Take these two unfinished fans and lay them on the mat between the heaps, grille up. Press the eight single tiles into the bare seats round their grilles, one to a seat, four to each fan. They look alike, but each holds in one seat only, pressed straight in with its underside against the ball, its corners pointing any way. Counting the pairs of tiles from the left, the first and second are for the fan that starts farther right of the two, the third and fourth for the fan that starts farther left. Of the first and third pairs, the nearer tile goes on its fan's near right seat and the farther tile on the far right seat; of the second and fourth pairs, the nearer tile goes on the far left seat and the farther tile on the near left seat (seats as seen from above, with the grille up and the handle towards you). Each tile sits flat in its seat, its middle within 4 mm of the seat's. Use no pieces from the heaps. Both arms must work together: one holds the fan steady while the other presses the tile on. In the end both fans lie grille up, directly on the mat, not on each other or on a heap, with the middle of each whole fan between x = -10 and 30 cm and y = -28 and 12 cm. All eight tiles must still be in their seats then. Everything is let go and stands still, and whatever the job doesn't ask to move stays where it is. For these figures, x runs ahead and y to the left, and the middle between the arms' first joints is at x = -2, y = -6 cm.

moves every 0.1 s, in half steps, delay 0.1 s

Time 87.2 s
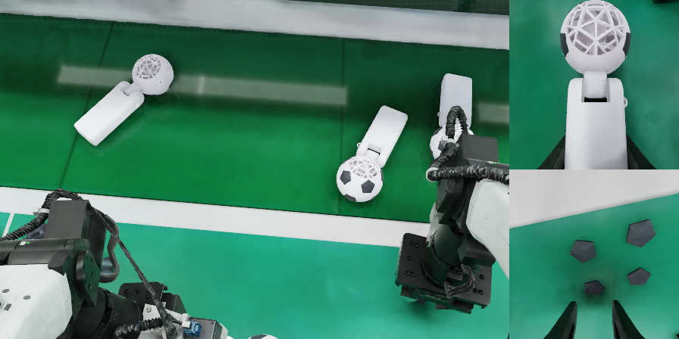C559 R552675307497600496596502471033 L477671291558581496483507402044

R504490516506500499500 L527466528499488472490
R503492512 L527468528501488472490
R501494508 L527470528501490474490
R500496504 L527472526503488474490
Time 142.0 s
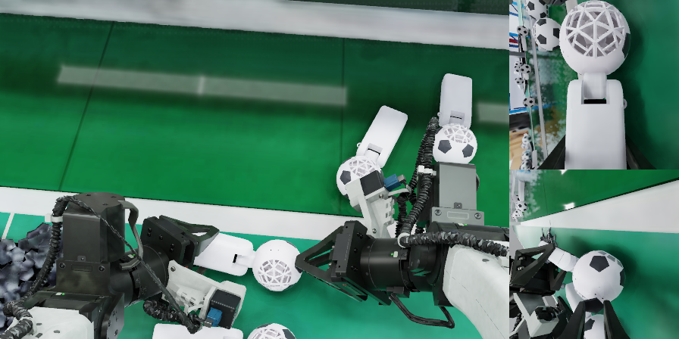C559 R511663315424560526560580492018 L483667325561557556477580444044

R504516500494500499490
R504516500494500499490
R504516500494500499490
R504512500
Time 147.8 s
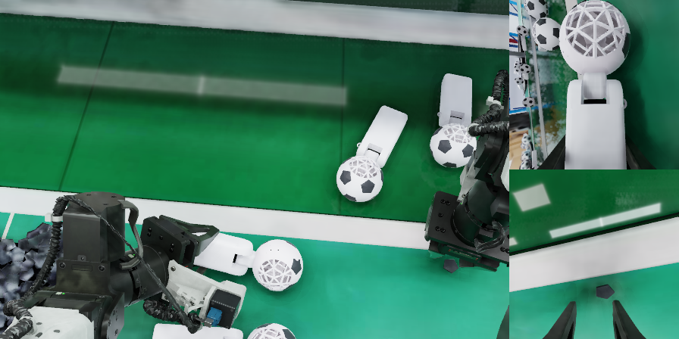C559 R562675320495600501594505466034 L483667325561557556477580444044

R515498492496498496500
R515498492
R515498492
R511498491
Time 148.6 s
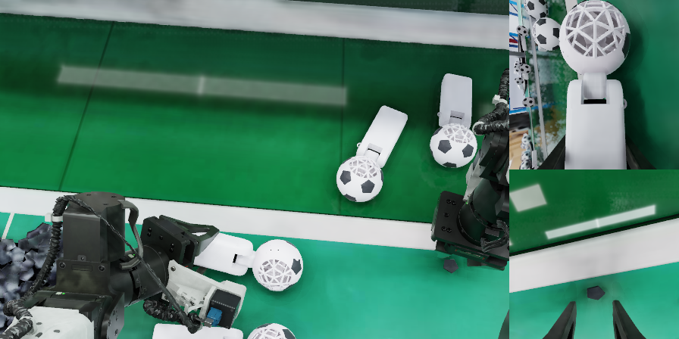C559 R564674320498600501594503467034 L483667325561557556477580444044

R497500492
R497500494
hold
hold
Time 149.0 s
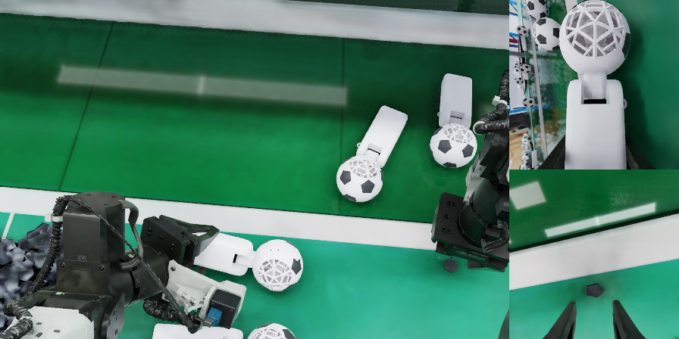C559 R564674320497600499594503467034 L483667325561557556477580444044

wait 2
R500508500
R502514500
R502520500
R502520500
R500522502
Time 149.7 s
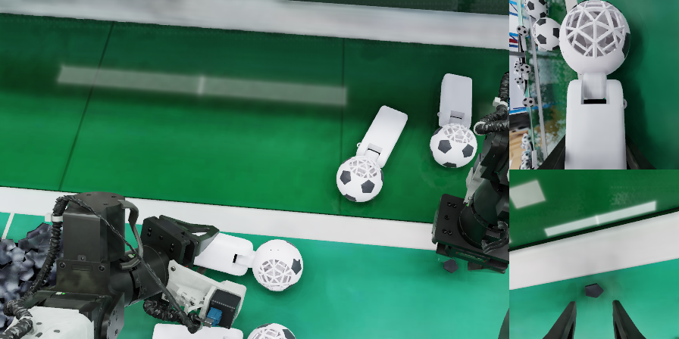C559 R564675319497600498594502466034 L483667325561557556477580444044

R500526502
R500528502
R500528500
R500522500
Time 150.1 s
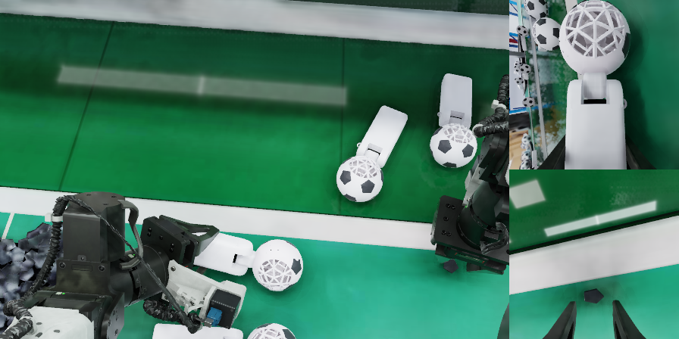C559 R564677319497600498594502466034 L483667325561557556477580444044

R498518500
R498516500
R498516498
R498516498
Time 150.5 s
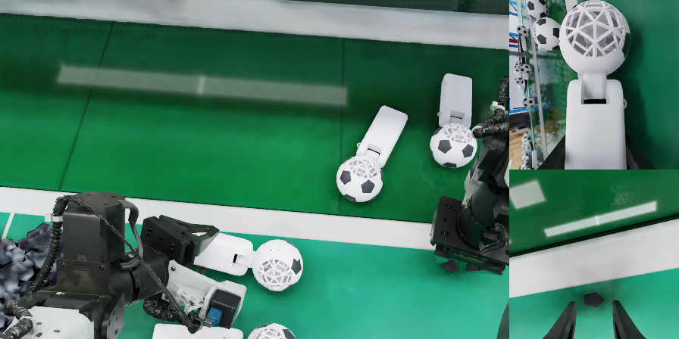C559 R564677320497600499594503466034 L483667325561557556477580444044

R498514498
R500508502
R500504502
R498504500
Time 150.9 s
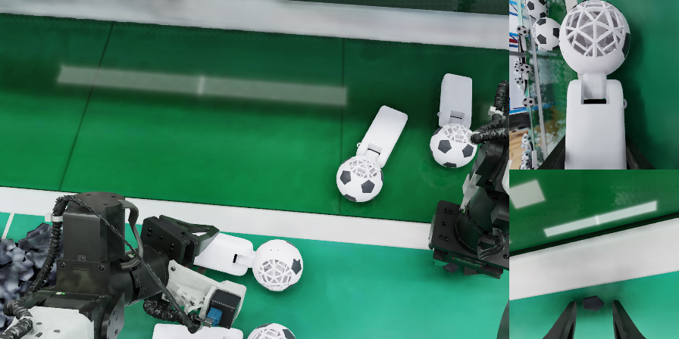C559 R564679319497600499594503466034 L483667325561557556477580444044

R498504500500498500492
R500504500500498500492
R498504500500498500489
R496504498500500502493
R496504498500500502476
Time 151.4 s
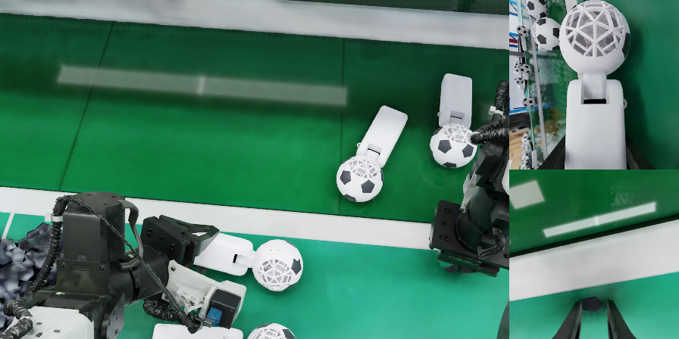C559 R564679319498600499594502467021 L483667325561557556477580444044

R496504496500500502479
R496504496498500502483
R496504496498500502483
R496504496498500502483
R496492496
R496482496
R496456498498498500490
R496430498
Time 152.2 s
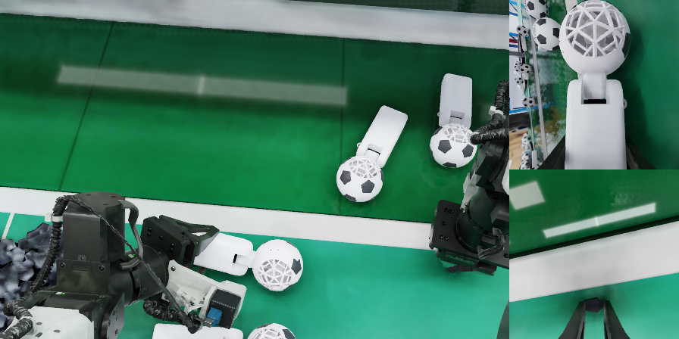C559 R564679319498600499594502467017 L483667325561557556477580444044

R490390499494494499490
R486358501494492497490
R445366497491490495490
R406390485487488493490
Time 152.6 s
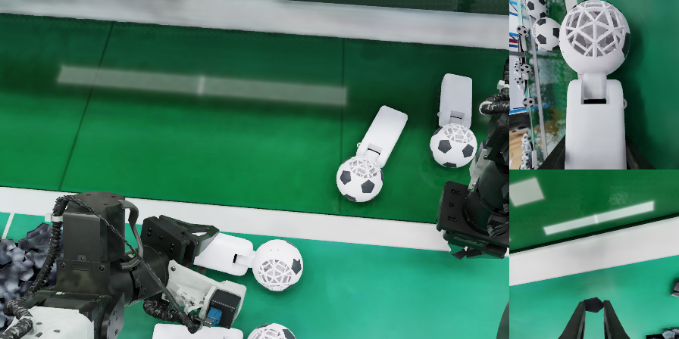C559 R563666323499600498595501470018 L483667325561557556477580444044

R373428472481490494490
R369448470479496494490
R375454478483502492490
R380458485485504491490
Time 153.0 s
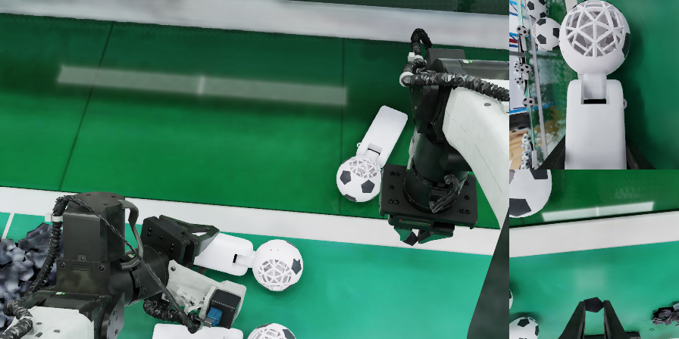C559 R541660322501599490598497482018 L483667325561557556477580444044

R380466487485504489490
R380474485481506490490
R380474483481506490490
R380472483481506490490
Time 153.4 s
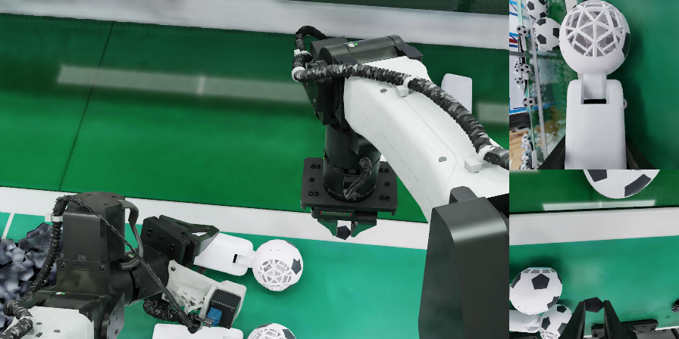C559 R520658323506599485599492488018 L483667325561557556477580444044

R397478478483506492490
R415484472483508494490
R453492468483510494490
R477496472487510495490
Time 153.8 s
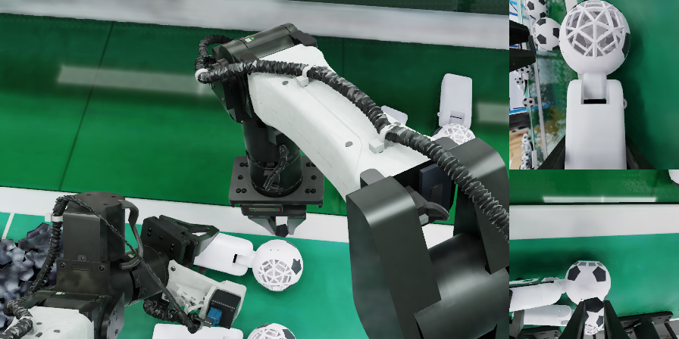C559 R505659323509598481599489491018 L483667325561557556477580444044

R494490476490510497490
R498486478492508497490
R498486478492506497490
R498486478492504497490
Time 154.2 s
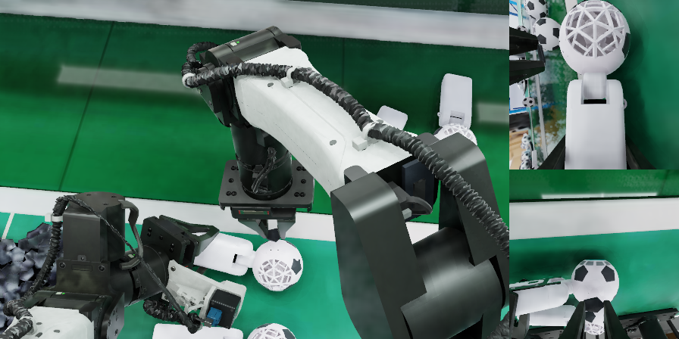C559 R504660323509598480599488489018 L483667325561557556477580444044

R498484478492504497490
R498484478492504497490
R498486480492504499490
R499486486494502499490
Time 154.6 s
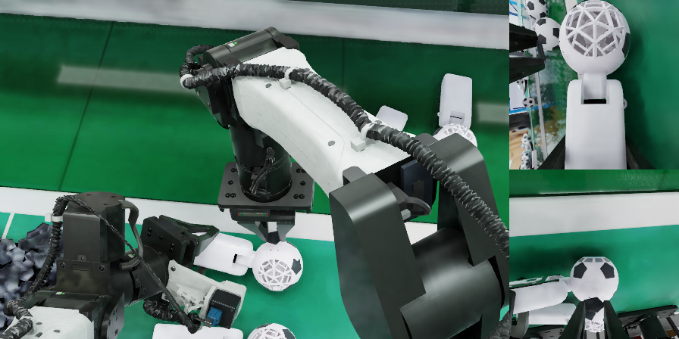C559 R504659321510597478598487488018 L483667325561557556477580444044

R499490494
R500492498
hold
hold
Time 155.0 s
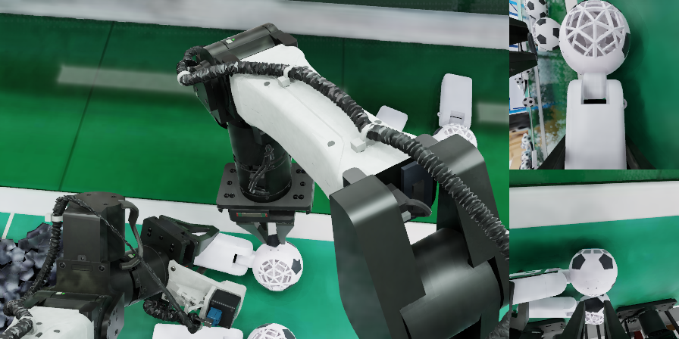C559 R504658320510596476598486488018 L483667325561557556477580444044

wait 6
R498506502
R498512500504500500490
R498516498
R500522496
R502524496
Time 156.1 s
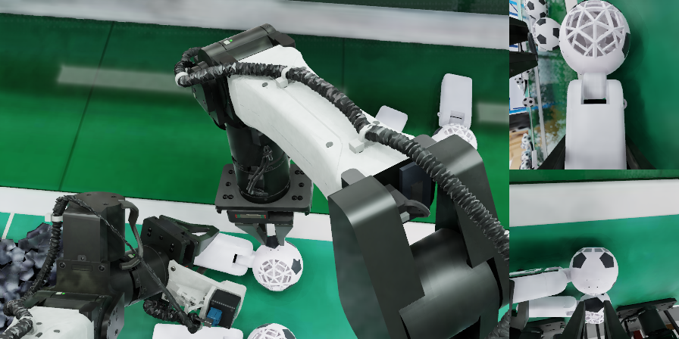C559 R504658319511596476598486488018 L483667325561557556477580444044

R502524498
R502518502502502500490
R500516502
R500514502
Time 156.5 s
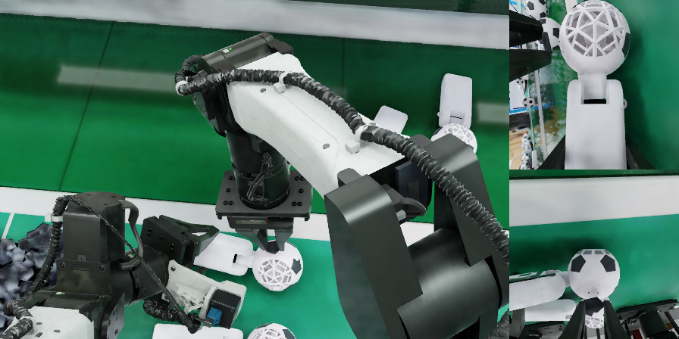C559 R504660319511596475598486488018 L483667325561557556477580444044

R502514502
R502514502
R500514502
R502514500
R502510500
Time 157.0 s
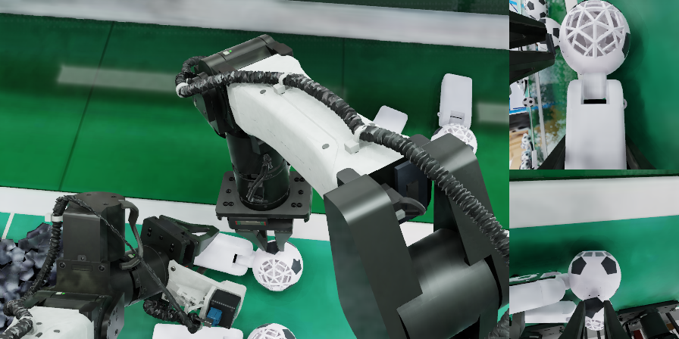C559 R504661319511596476598486488018 L483667325561557556477580444044

R502506500
hold
hold
hold
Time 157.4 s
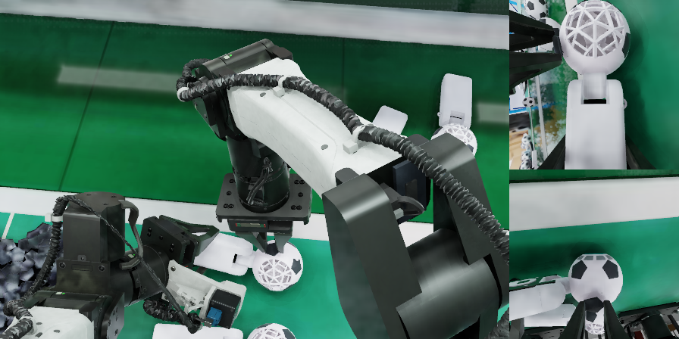C559 R504662319511596476598486487018 L483667325561557556477580444044

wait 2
R504500498
R504504498496500498490
R504508498494500497490
R504514496494500497490
R504512496494500497490
R504512496494500497490
R504512496494500497490
R504512496494500497490
R504510496494500497490
R502504498
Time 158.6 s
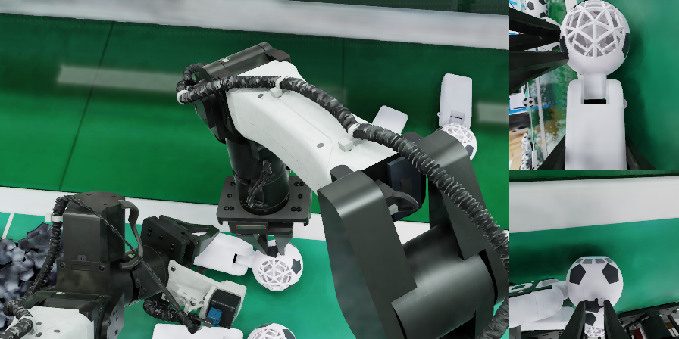C559 R504663319512596475598485488018 L483667325561557556477580444044

R502504498
R502504498
R502504498496500498514
R502502498496500498507
R502504498496500498505
hold
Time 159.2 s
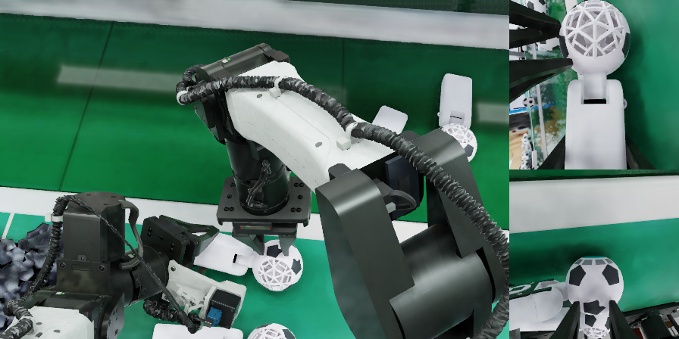C559 R504664319512596474598485488025 L483667325561557556477580444044

R504500498
R504500498
hold
R502494498500500500500
R500488500502500500500
R498474504509500505500
R497458508515500509500
R505432514517500508500
R514404519521498510500
R518390522521498512500
R546402514525498514500
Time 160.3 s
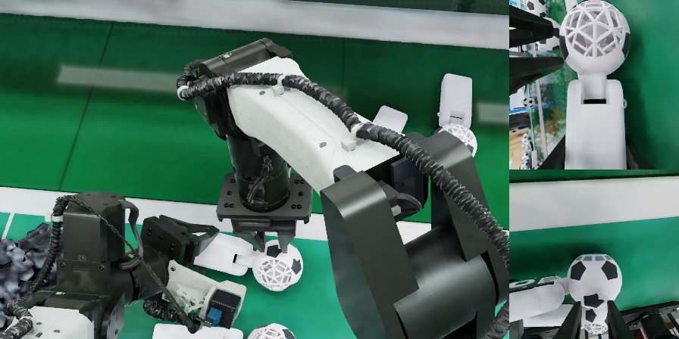C559 R504659320510597477598487486024 L483667325561557556477580444044

R570426499523496512500
R589448485521494510500
R593462487523492510500 L500484498
R590470495527490509500 L500466498498500498490
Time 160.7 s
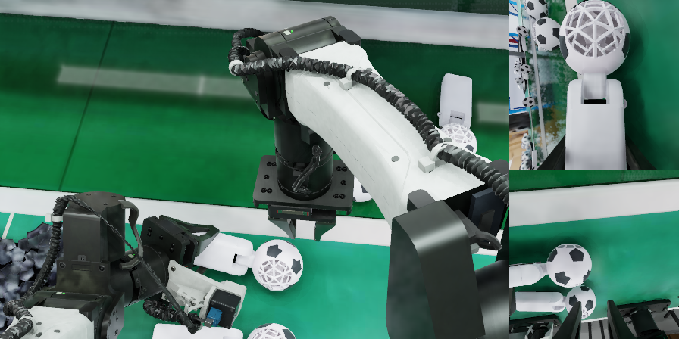C559 R517653317505598480598492483024 L483667325561557556477580444044

R585472504531488511500 L500452498496500498490
R585472508533488511500 L502448504487498495490
R585474508533486509500 L505444508483496490490
R579474508533486509500 L506438516485496485490
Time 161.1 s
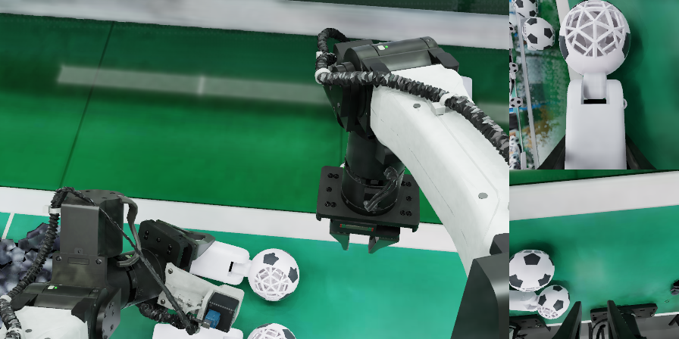C559 R530652315500599485598497482024 L482666322558564550474573436044

R553476513531486505500 L508444519491496485490
R526476518526486503500 L509450515484492481490
R506478522524486502500 L509454513474490478490
R500478522522490502500 L509458513466488477490
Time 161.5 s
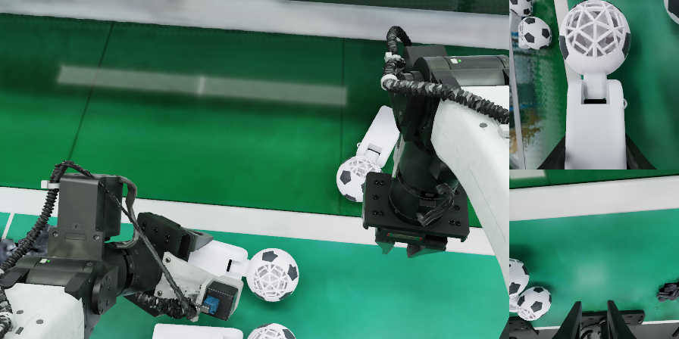C559 R539651314498599490599500484024 L481664320557572541476562425044

R500478518520492502500 L511460513461486476490
R500478518520494502500 L515468507459486472490
R498478518520494502500 L516474502459486472490
R497480514518496500500 L517478504459486470490
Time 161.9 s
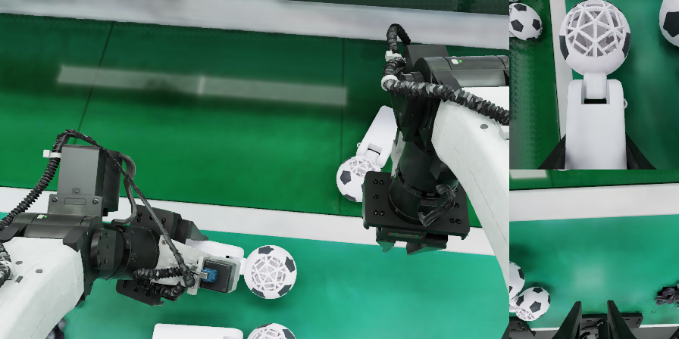C559 R539650315498600494599501486024 L480665319556578527482543411044

R499486510512498501500 L518480504459486470490
R501496506 L519482506459484470490
L521482506463484471490
L521478510473486472490
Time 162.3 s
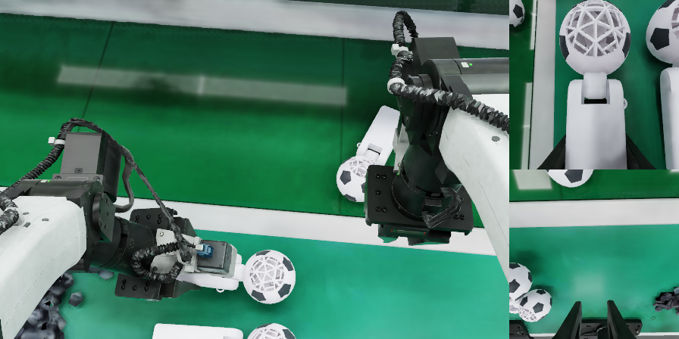C559 R538648316498600499599502488024 L479668316558581510489521403044

L519478512477486474490
L520480516482486476490
L520482518482486476490
L520484516482486476490
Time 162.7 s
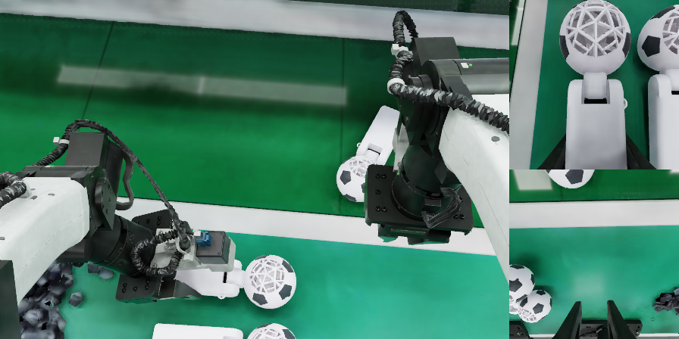C559 R538648316498600500599502488024 L480670314560580501492507401044

L518480520488486477490
L518474524494488478490
L519470526500488480490
L519470528502488480490
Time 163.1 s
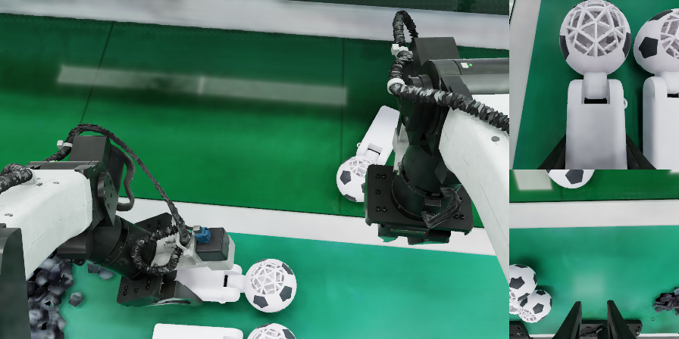C559 R538648316498600500599502488024 L480671313561579497494501400044

L517472527502490480490
L517472527502490482490
L516474525502492484490
L516480517503494486490
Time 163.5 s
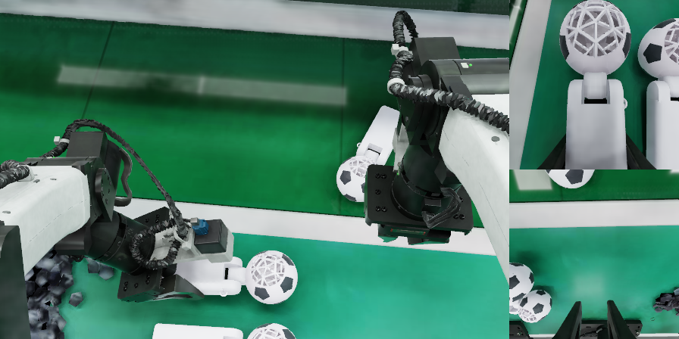C559 R538648316498600500599502488024 L480669315564577499497501400044

L511488509501496488490
L507492507501498492490
L503498506
L501500506
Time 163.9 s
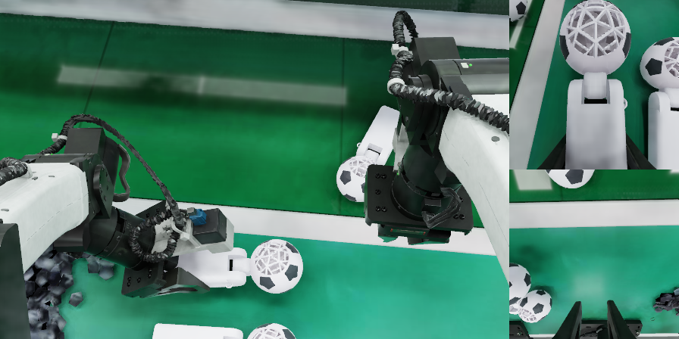C559 R538648316498600500599502488024 L482668315568573500499500400044

L500500504
L498500504
L498500504
L498500504
L498502504
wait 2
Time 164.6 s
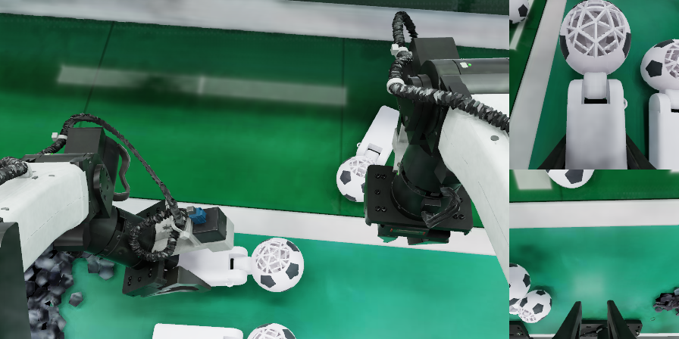C559 R538649316498600499599502488024 L482668316568573500499501400044

hold
hold
hold
L500512500
L500524500
